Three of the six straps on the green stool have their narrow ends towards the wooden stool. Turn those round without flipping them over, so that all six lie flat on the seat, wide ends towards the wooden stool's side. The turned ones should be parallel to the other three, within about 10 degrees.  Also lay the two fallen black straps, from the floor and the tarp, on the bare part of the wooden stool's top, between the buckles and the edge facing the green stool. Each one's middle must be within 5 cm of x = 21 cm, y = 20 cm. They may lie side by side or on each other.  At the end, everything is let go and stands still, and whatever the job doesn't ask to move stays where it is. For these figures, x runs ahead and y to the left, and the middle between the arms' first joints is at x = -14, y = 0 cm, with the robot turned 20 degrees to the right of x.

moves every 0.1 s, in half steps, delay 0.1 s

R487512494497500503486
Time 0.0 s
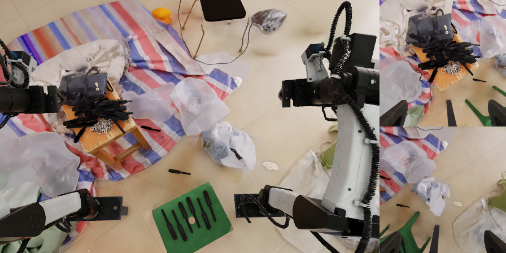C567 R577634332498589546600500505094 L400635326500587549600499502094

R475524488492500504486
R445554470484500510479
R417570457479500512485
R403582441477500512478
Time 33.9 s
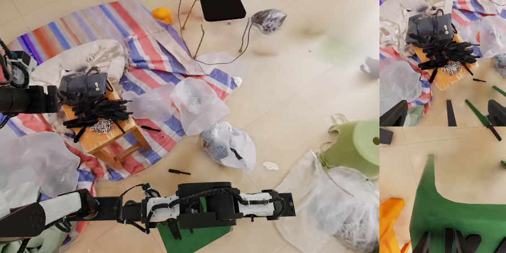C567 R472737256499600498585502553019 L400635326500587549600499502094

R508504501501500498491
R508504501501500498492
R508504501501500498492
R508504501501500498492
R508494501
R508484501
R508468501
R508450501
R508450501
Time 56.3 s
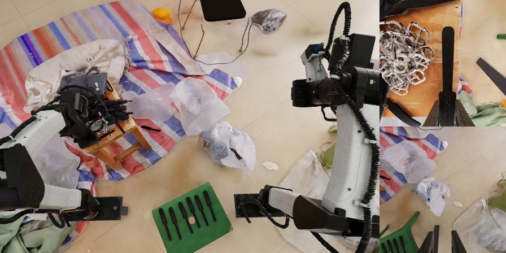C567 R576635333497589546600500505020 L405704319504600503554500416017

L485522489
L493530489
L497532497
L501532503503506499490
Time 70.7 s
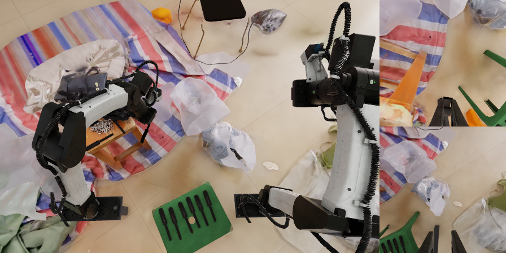C567 R576635332497589546600500505020 L455706341516599502589486456008

L373434423463362490492
L374454428463362490492
L375468430465362493492
L382486437465362493492
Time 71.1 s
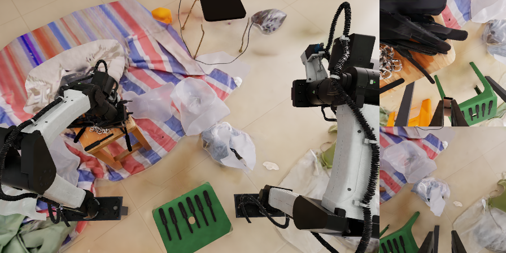C567 R576635332497589546600500505020 L433694330520598501594480527008

L388496445467364491492
L391508454470364490492
L395518462470364488492
L400530472473366485492
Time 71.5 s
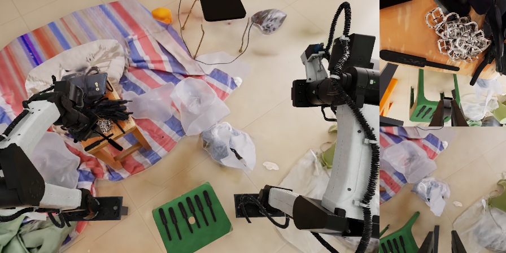C567 R576635332497589546600500505020 L413694322522597502552486585008

L404540479476370484492
L422542496483388486492
L433546512489406488492
L458540520493436489492
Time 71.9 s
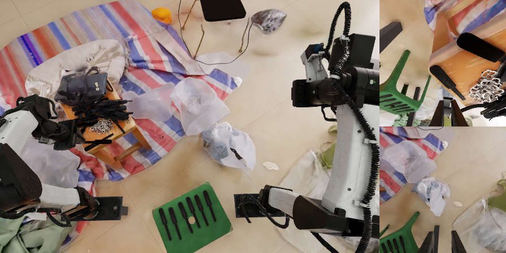C567 R576635332497589546600500505020 L398698317526596506489497599008

L471536518495458490492
L484524516498476493492
L491518514499488496492
L494516511499494496492
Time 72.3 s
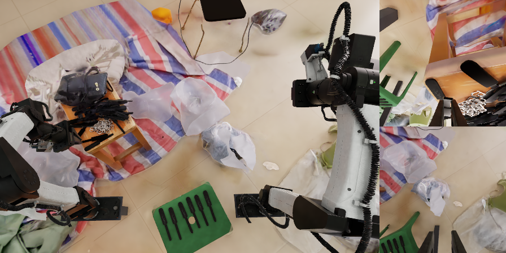C567 R576635332497589546600500505020 L394701319527596509468500595008

L496516507
L494516506
L494516506
L494512506
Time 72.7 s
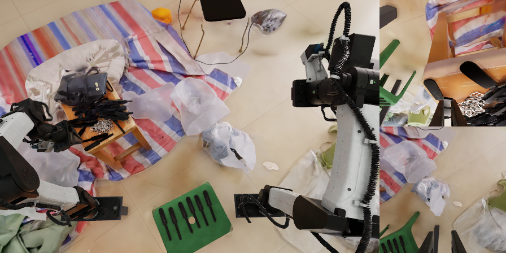C567 R576635332497589546600500505020 L394702319528596509466501594008

L496506505
L496500505
hold
hold
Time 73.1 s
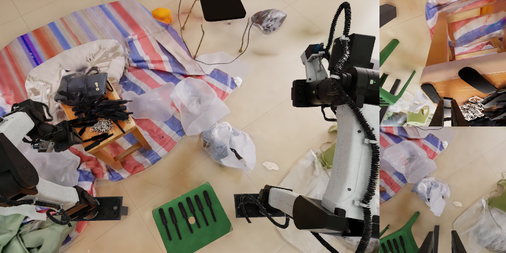C567 R576635332497589546600500505020 L393703320529595509465501594008

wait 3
L500504500
L501510498
L501514496
L503520490
L506526489
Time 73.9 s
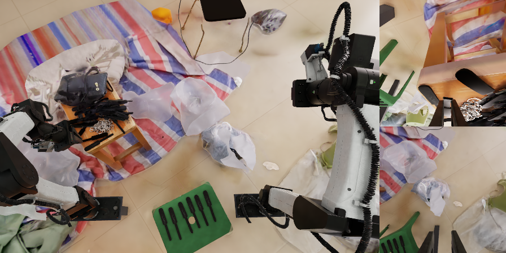C567 R576635332497589546600500505020 L393704320528595510465500594008

L506528487
L505526491
L504526493
L504528493
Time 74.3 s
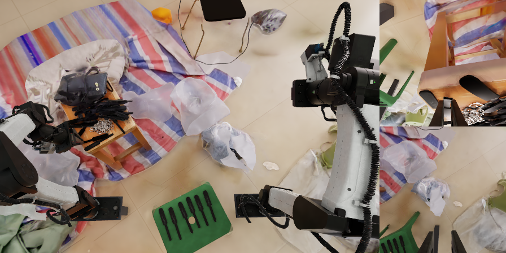C567 R576635332497589546600500505020 L393706320529595511464500593008

L504530493
L502526492497502503514
L502524492496502505513
L502518492498502506511
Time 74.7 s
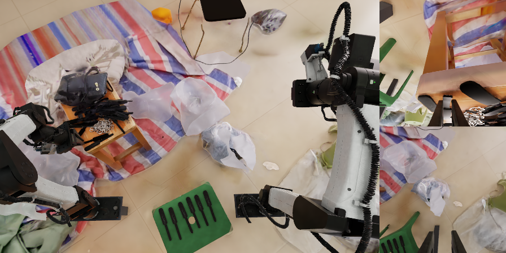C567 R576635332497589546600500505020 L393708320530595511464500593015

L503512490
L504510489497502503500
L503506490
L503500490497502503505
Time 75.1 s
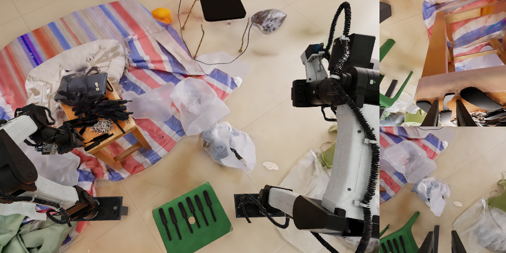C567 R576635332497589546600500505020 L393709320530595512464500593020

L503496490497502503505
L502488492497502503508
L501480492497502503506
L499462496
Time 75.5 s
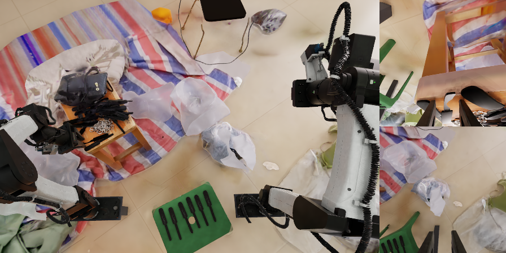C567 R576635332497589546600500505020 L393709320530595511465500594030

L496444501
L497434503503510505510
L498430508508520509510
L504406508519552519514
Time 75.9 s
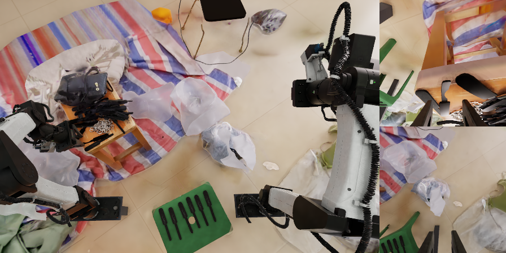C567 R576635332497589546600500505020 L393705321529595512466499594037

L507382511527580526509
L508356515537602535514
L509344511541612543510
L512344502539618548507
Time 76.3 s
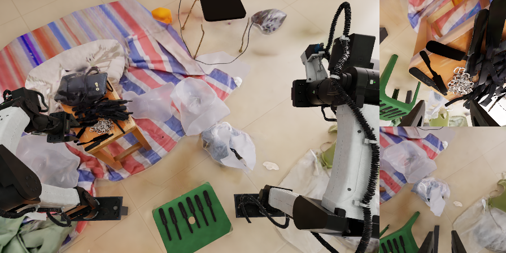C567 R576635332497589546600500505020 L394689326522596518501481598055

L514346496536620552500
L513344492537620556500
L512344489535620560500
L513344485536618564500
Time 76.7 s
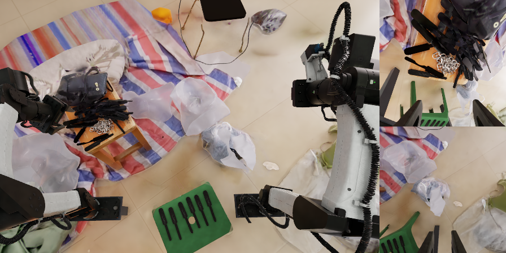C567 R576635332497589546600500505020 L397666328512595530559469575059

L513344485535614566500
L512362481530600562500
L511378480527588559500
L505410478521564547500
